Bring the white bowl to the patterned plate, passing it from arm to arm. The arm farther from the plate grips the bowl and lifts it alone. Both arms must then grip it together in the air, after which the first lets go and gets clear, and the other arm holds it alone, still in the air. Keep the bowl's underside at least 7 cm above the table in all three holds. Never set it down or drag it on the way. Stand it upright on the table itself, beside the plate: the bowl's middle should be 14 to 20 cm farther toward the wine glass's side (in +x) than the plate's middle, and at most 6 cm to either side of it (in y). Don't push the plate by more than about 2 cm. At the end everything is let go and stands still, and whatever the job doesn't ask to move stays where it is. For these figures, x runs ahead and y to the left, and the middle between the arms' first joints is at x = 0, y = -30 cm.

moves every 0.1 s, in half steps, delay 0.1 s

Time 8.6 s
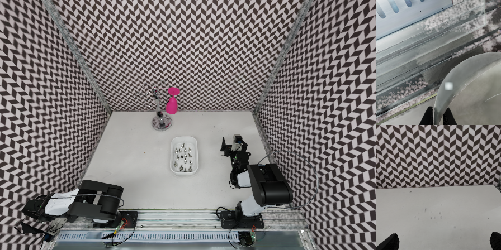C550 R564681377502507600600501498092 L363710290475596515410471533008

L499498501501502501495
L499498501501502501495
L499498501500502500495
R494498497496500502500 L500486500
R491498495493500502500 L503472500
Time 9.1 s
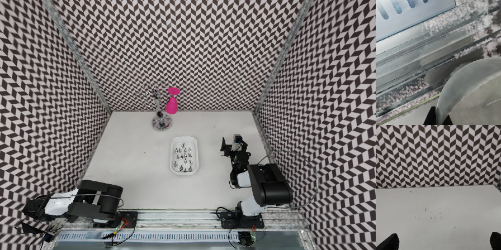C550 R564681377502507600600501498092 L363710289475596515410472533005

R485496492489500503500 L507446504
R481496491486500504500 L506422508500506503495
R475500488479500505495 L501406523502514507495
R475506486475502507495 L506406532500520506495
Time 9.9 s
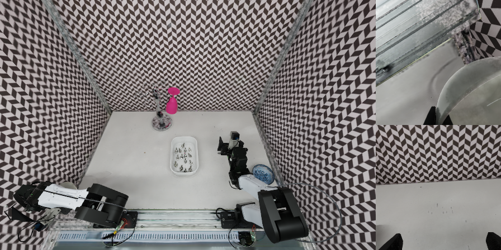C550 R556675374498518598600505501084 L367693298479596518417472548005

R472526474458504508495 L529450567500536503495
R476524473458504508495 L529454567502536504495
R476522470459504506495 L532460566502538504495
R474518469459504506500 L534466566502538504495
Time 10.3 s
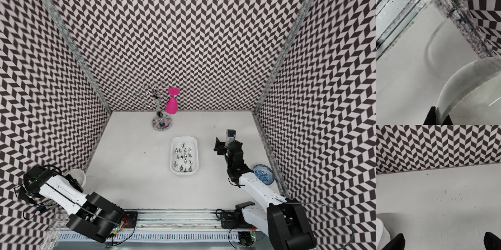C550 R551674372496533594600509501079 L372687309484596523431473567005

R473514467461504505500 L540470566502538504495
R474512466462504506500 L541472565502538504495
R474510466462506506494 L545474560503538506495
R476508464462506506494 L548476560503538506495
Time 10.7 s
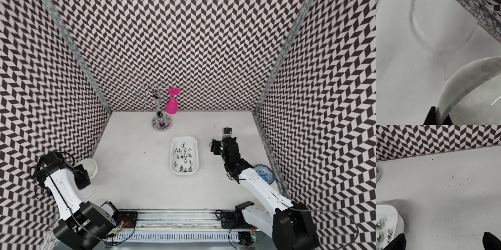C550 R545674369494548588599513500076 L381684320491596525450474582005

R474508466463506505494 L552478556503538506495
R474514466463504505500 L554478554503538506495
R474518463461504505500 L556480551506538505495
R474516463461504505500 L558480550506538505495
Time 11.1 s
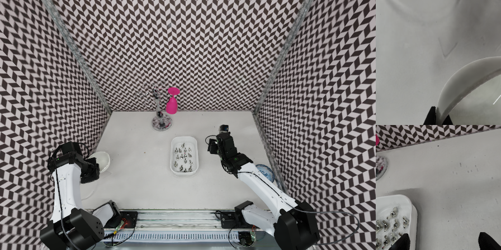C550 R539671366491559580599517498069 L392684328497597526473475593005

R473510464462504503495 L562480548506538505495
R470510462463502505495 L563480549507540504495
R468512460461500505494 L566480546509540505495
R470510459461500505500 L566482544510540504495
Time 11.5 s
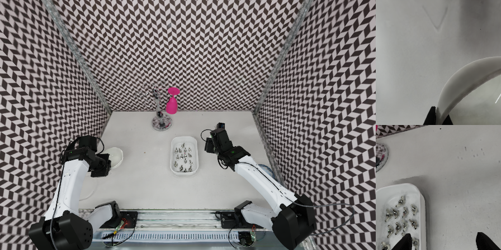C550 R534670363490570571598519495064 L404684333503597524497476597005

R468510460462500506500 L569482543510540504495
R468510458462500506500 L570480545511540502495
R467510456461500505495 L573480545511540502495
R467506456461500505495 L574480543511540502495
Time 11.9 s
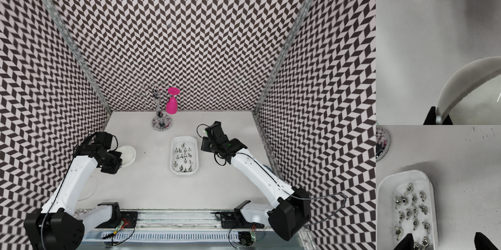C550 R528668360486579560597522493060 L416684337509597522521477595005

R467506456461500505495 L577480540510542501495
R468506455461500505500 L578480539511544499495
R469508453461500505495 L578480536511546499495
R469506453461498505500 L582480534513546498495
